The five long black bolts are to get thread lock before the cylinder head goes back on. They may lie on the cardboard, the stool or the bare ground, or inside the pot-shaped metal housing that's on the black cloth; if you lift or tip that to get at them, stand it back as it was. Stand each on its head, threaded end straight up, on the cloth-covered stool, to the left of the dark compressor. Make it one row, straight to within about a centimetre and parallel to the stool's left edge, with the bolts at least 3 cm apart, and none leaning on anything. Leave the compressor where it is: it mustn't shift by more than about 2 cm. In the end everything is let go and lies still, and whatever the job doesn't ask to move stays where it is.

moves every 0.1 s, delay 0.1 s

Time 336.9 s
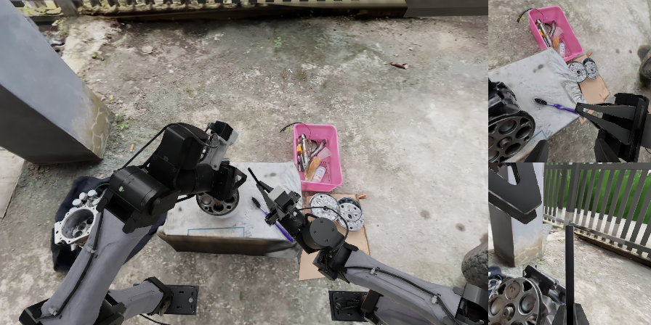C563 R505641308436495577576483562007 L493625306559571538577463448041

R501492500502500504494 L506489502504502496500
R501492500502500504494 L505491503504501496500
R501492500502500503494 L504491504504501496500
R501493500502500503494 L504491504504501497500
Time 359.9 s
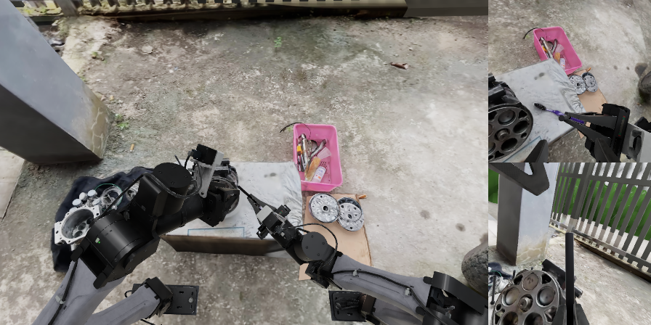C563 R499646301433489573573472563007 L489626298560562551579463451041

R501480498504499506494 L513529510485493500500
R501480498504499506494 L513524508489497502500
R501479498504499506494 L514521507492499503500
R501480498504499506494 L513519507494501503500
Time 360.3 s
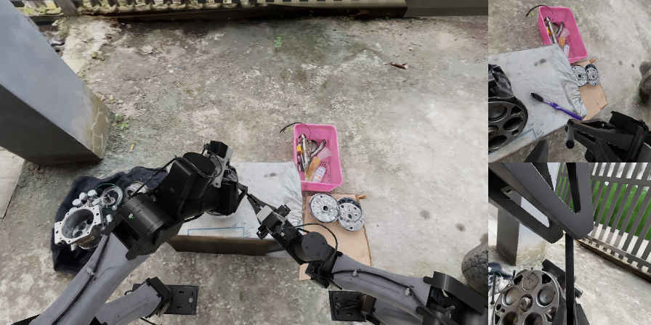C563 R499646301433489573573472563007 L493635302556570544583458463041

R501480498504499506494 L509511504496501502500
R501480498504499506494 L505503501
R501480498504499506494 L503500499
R501480498504499506494 L501501498
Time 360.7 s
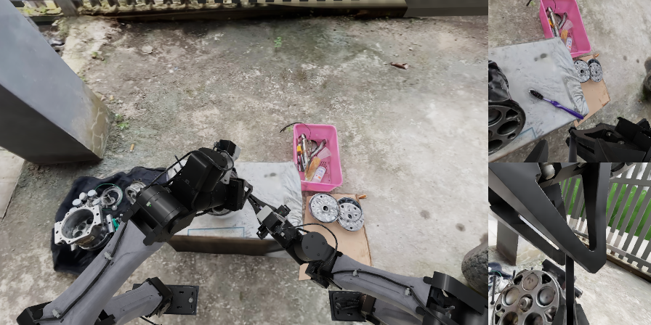C563 R499646301433489573573472563007 L496639304554573541584459464041

R501480498504499506494 L501502497
R501481498504499506494 L501502497
R501483498504499505494 L501502497
R501487499503499504494 L501502497
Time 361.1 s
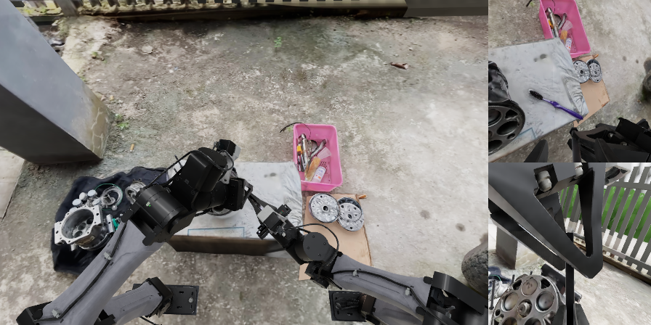C563 R499644301433486573573473562007 L496639304554573541584458464041

R501491499502499502494 L501502497
R501493499 L500502498
R500494499 L500502498
R500494499 L499502499
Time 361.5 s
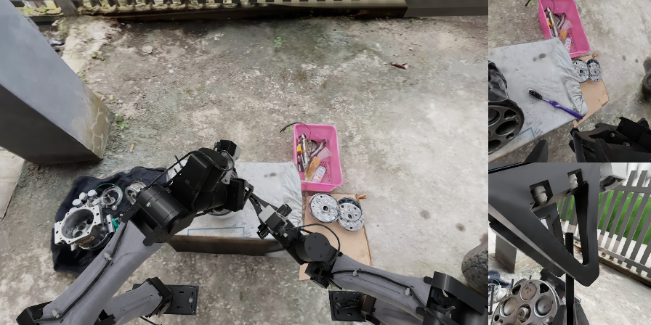C563 R500642301433485573574473562007 L496639303554573541584458464041

R501494499 L499502499
R501494499 L499502499
R500494499 L499502499
R500494499 L499502499
R501494499 L499502499
R500494499 L499502499
R501494499 L499502499
R501494499 L499502499
R501494499 L499502499
R500494499 L499502499
R501494499 L499502499
R500494499 L499502499
R500494499
R500494498
R500494498
R500494499
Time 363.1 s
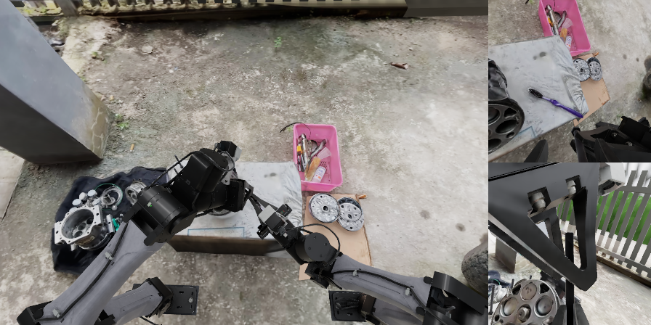C563 R499642301433485573574473562007 L496640303554574540584459464041

R501494499
R501494499 L501492498506505501500
R501495499 L503485497511510503500
R501495499 L503483497512512503500
R501495499 L504481498512511503500
R500495498 L502482500510508501500
R500495498 L501482500508505500500
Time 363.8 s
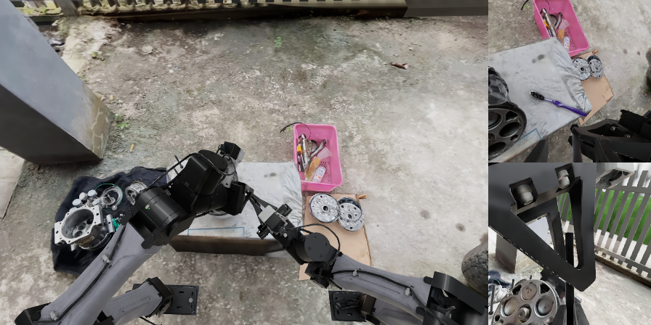C563 R499642301433485573574473562007 L496638302555573541581464454041

R500495498 L501483500507504499500
R501495499 L501484501506503499500
R501495499 L502487502504501498500
R501495499 L502490503503500498500
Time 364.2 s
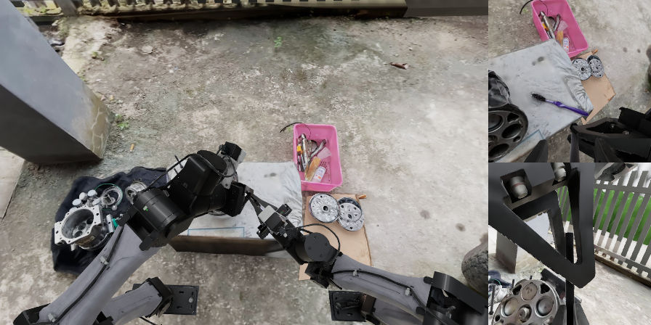C563 R499642301433484572573473562007 L496637302555572541581466452041

R501495498 L502490503
R501495498 L502490503
R500496499 L502490503
R500497499 L502490503
R500497499 L502490503
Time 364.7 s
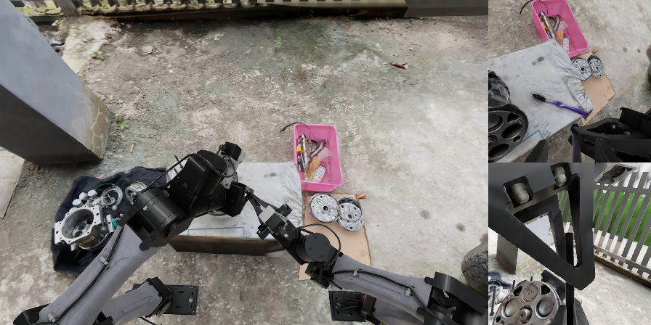C563 R499642301433484572573473563007 L496637302555572541581466452041

R500497499 L502490503
R501497500 L502492503
R501497500 L501495502
R500497499 L501498502
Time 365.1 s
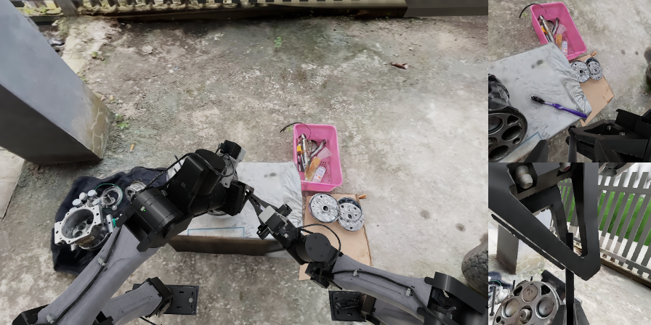C563 R499642301432484572573473563007 L496635302556571542580465451041

R500497499 L501498502
R500497499 L501498502
R501497500 L501498502
R501497500 L501498502
R501497500 L501498502
R500497499 L501498502
R500497499 L501498502
R500498499 L501499502
R501497500 L501499502
R501498500
R501498500
R500498499
R500498499
R500498499
R501498500
R501498500
R501498500
R500498499
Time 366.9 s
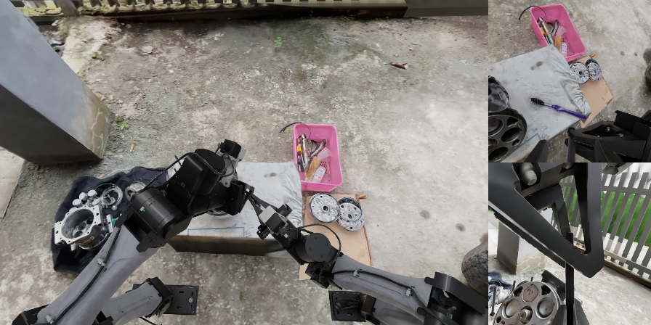C563 R499642301432484572573473563007 L497635302557570543580465451041

R500498500
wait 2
L500501499500501501460
L501500498501502501460
L501500498501502501481
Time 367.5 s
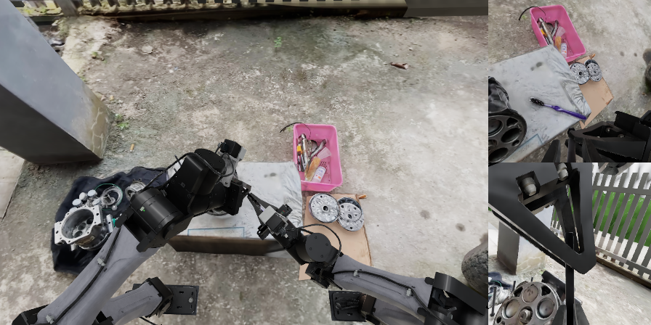C563 R499641301432484572573473563007 L497635303557570543580465451007

L501500498501502501494
L501501498501502501494
L501501498501502501494
R500499500500500500522
R500499499500500500522
R500499500500500500517
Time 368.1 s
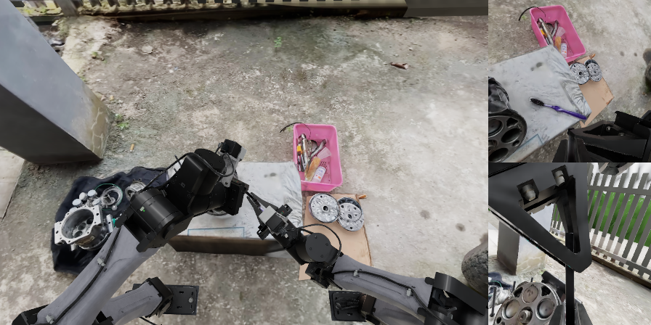C563 R499641300432483572573473563028 L497635302557570543579466450007

R501502500
R500505501
R500506500
R500506500
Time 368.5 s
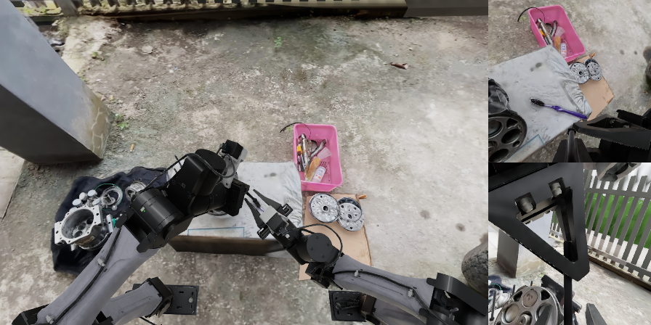C563 R499640300432482571573474563028 L497635302557570542579466449007

R500506500
R504507497
R507508494
R518510487499500498500 L496499501500498500494
R528518481498499496500 L492497503500497499494
R535525484496498491512 L477491505503493498494
R535526493495498488512 L462486505505490497494
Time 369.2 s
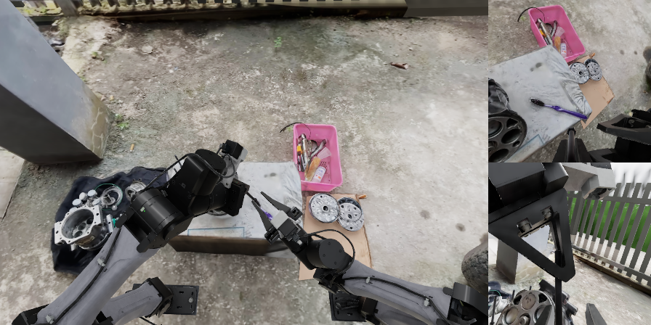C563 R507635295433476570574475563033 L497634302557570543579466449007

R529527506491497482523 L441484503508484496494
R525534517487497475517 L430486499510481497494
R517539519481494471521 L425492497510478499494
R512534517477491471513 L424497498511477501494
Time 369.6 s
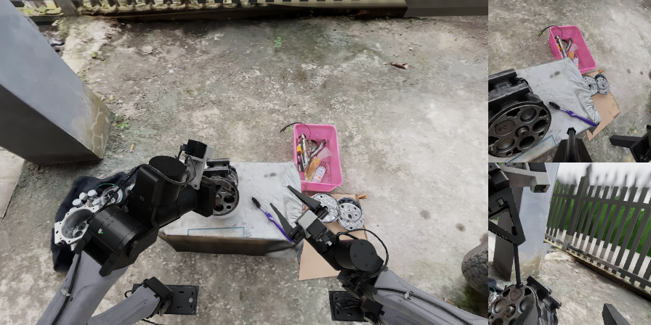C563 R518630297432480571573471562058 L479628302553562558585466459007

R511529514473489473515 L423506501509474504494
R512531512469489475509 L424512503507473506494
R513532511465489477508 L427521505504473509494
R513533511461489479500 L430528506501474511494
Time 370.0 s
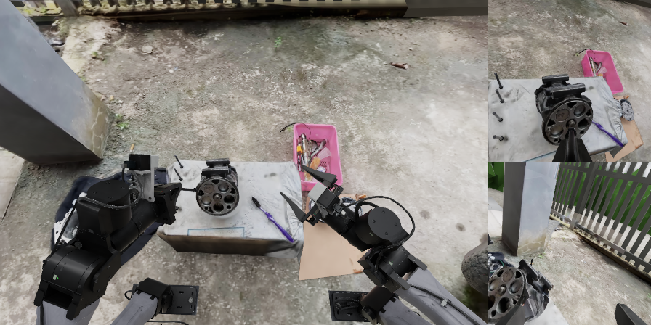C563 R525623305427504568564469571078 L451629301530556578594471485007

R511535513458490482500 L439543505495478513494
R511537512457491485500 L446553504491481513494
R508541505462492488500 L461565501486488513494
R506540499467494491500 L472572498483493513494
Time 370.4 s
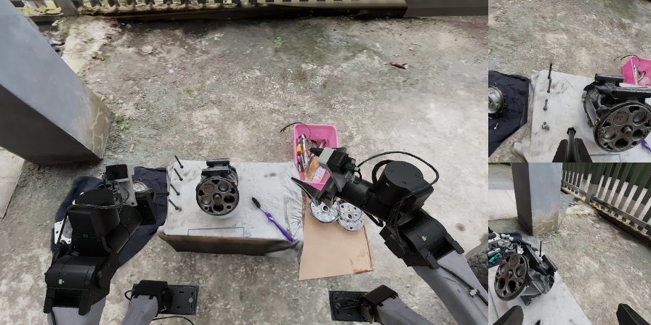C563 R529620313425525561558481579079 L436642301508563577598480505007

R502540493475495493500 L486574494481501513494
R501536494481496494500 L494575493481505512494
R501532496485498495500 L500571493483506510494
R501527499488499496500 L503567494485507509494
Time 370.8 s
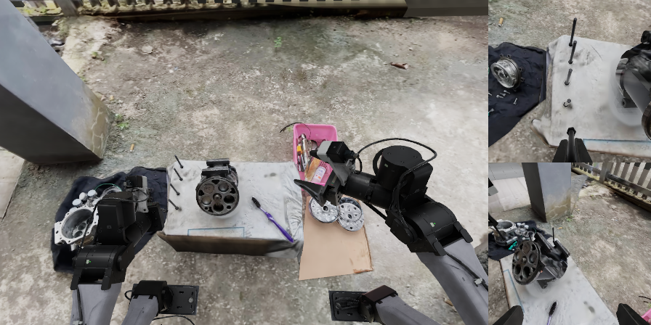C563 R530623312423537552554492584079 L432665298501577564599493507007

R501525501490500496500 L501557497490504506494
R501524502490500496500 L498547499494502505494
R501524502490500496500 L496531501498500503494
R501524502491500496500 L497519503
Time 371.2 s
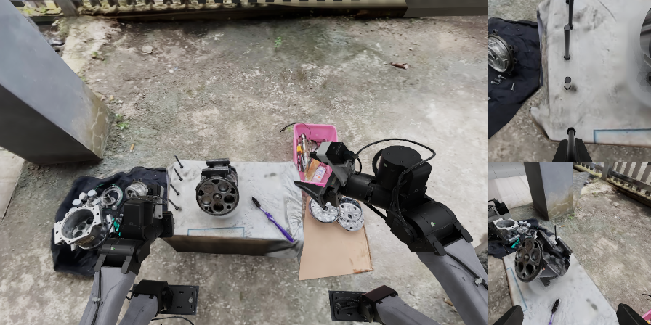C563 R530624311423538551553494584079 L434683296500585553600499502007

R500523502491500496500 L497510503
R500523502491500496500 L497508501
R500523502491500496500 L497508499
R501523502491500496500 L497509497498499502494
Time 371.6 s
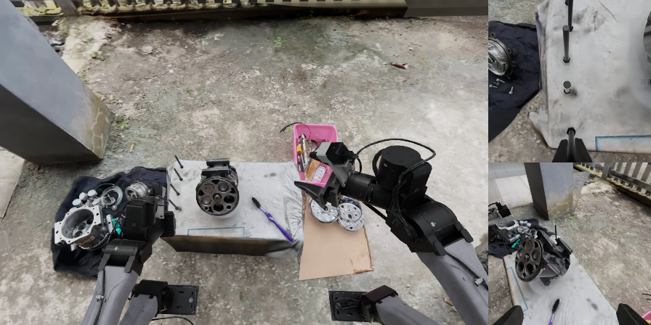C563 R530624311423538551553494584079 L434685298500583556600499502007

R501523502491500496500 L497509496497499502494
R501521502492500497500 L497509496497499502494
R501517502493500497500 L496508496497499502494
R501516502494500497500 L496508496497499502494
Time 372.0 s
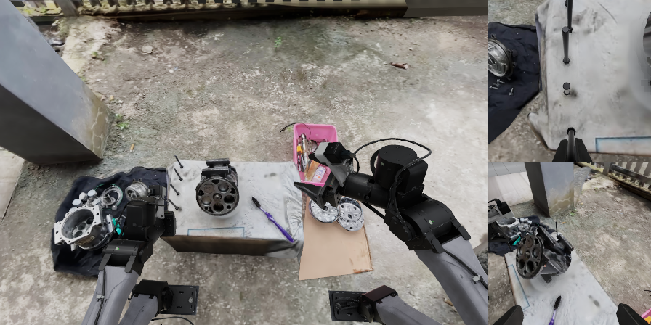C563 R530626311423540550553495585079 L434685298500583556600499501007

R501516502494500497500 L497508496497499502494
R501515501494500498500 L497508496497499502494
R501515501495500498500 L497508496497499502494
R501515501495500498500 L496508496497499501494
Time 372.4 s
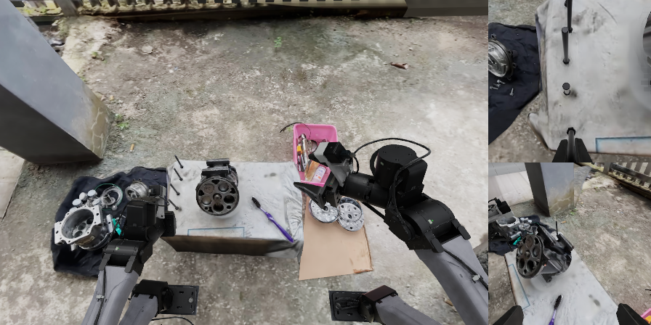C563 R530626311423540550553496585079 L434685298500583556600499501007

R501515501495500498500 L496508496497499501494
R501515501494500498500 L497508496497499501494
R501515501495500498500 L498507496497499501494
R500515501495500498500 L497507497497499501494
R500515501495500498500 L497507497497498501494
R500515501495500498500 L497506497497498501494
R500515501495500498500 L497507497497498501494
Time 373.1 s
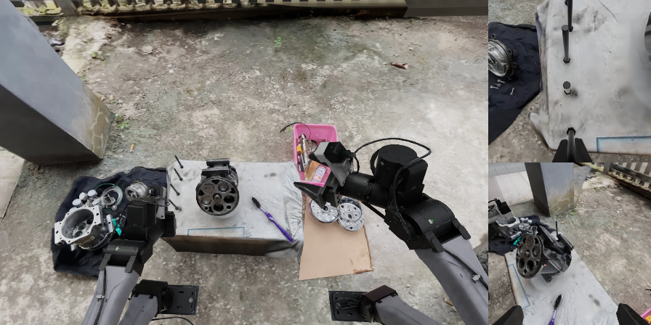C563 R530626311423540550553496585079 L434686298499583556600500501007

R500515501495500498500 L497507497497499501494
R500514501495500498500 L498506497497499500494
R500512500496500498500 L498506497497499500494
R501509499497500498500 L498507497497499500494
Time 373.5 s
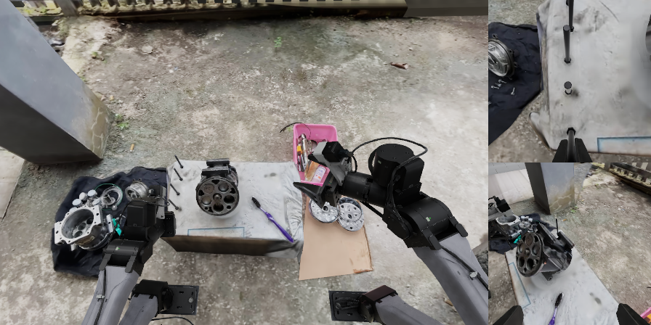C563 R530628312424542549553498585079 L434685298499583556600500501007

R501506499 L498507497497499500494
R501506499 L498507497497499500494
R501505500 L498506497497499500494
R500504500 L498507497497499500494
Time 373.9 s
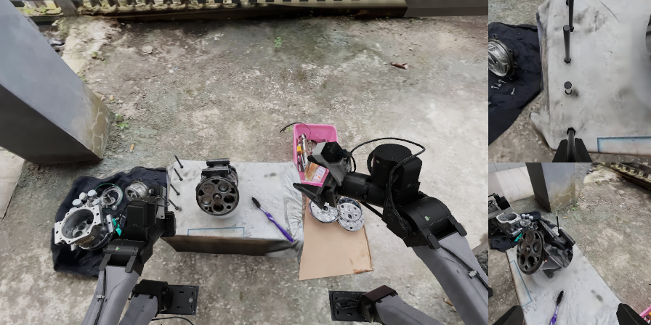C563 R530629312424543548553498585079 L434686298499583556600500501007

R500504500 L498506497
R500504500 L499505497
R500504500 L499505497
R500504500 L499505497
R500504500 L498508495497499501494
R500503500 L498510493496499501494
R500503500 L498512492495499501494
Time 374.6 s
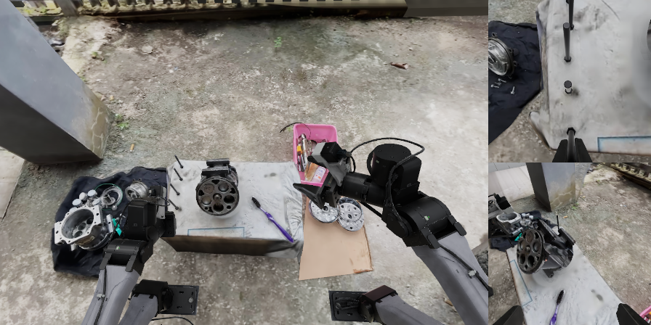C563 R530629312424544548553499585079 L434686298499584555600500501007

R500502500 L497510493496499501494
R500502500 L497511494496499501494
R500502500 L497513494497499501494
R500502501 L497511495497499501494
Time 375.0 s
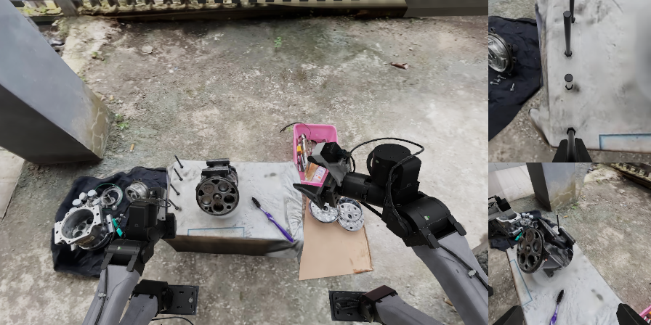C563 R530630311424544548553499585079 L434689296499585553600501501007

R500502501 L497511496
L497509498
L497509498
L497510498
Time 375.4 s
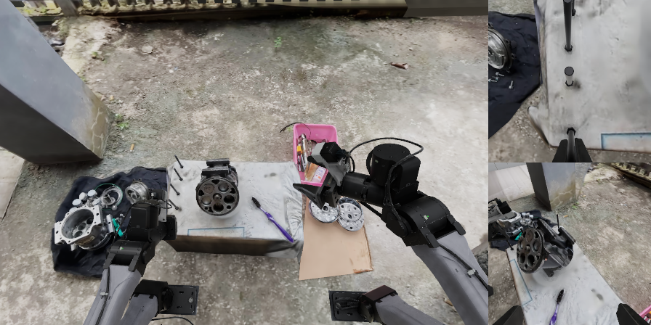C563 R530630312424544548553499585079 L434691296499585552600501501007

L498510499
L498509499
L498510499
L497511499
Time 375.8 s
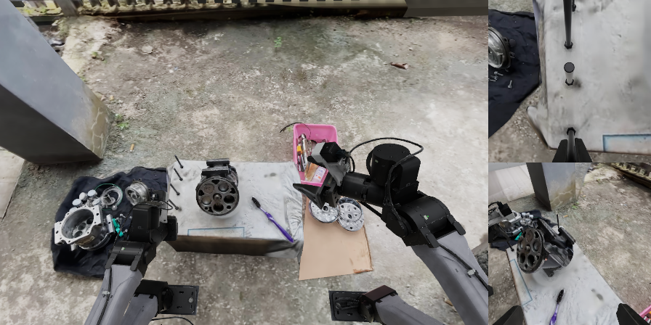C563 R530630312424544548553499585079 L434693296499585552600501501007

L497510498
L497513496497499501494
L500500500500500500494
L500500500
